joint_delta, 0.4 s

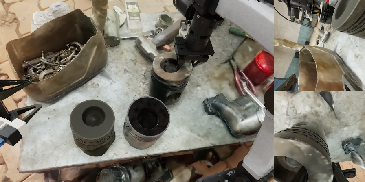R joints 12 116 108 -87 1 24, 357 -242 153, -9 -4 -100, -21 -98 6, 40. L joints 7 94 32 37 74 93, 333 196 156, 37 -92 -12, -38 -3 -93, 79. Camera 62 63 634, 43 -24 -87, -26 -96 14

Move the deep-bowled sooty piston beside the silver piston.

R484384431507465231460 L500500500500500500501
